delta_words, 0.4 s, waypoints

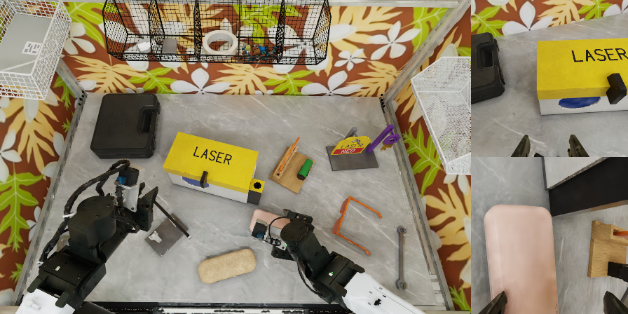R 139 762 182, -21 72 66, 32 -59 74, 80. L -199 626 232, 28 49 83, 95 0 -32, 32. Camera 834, 1 89 46, 100 -1 0

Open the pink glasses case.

R right 6 up 4 near 36 tipnear 6 ccw 2 tipright 4 close 8 L left 1 down 1 tipaway 0
